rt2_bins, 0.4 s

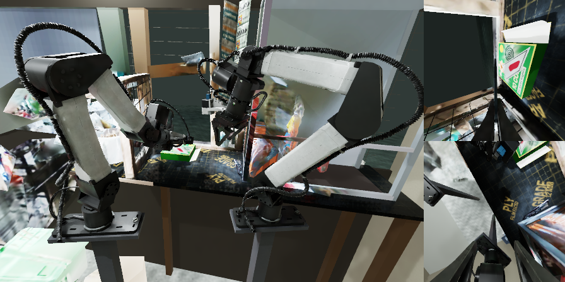R 132 -110 194, 23 22 -95, 73 -68 2, 60. L 355 79 111, 89 -19 -41, -39 12 -91, 4. Camera -415 -2 407, 92 -12 -37, -11 -99 5

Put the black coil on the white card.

0 109 120 131 128 124 138 92 126 126 110 135 144 124 253
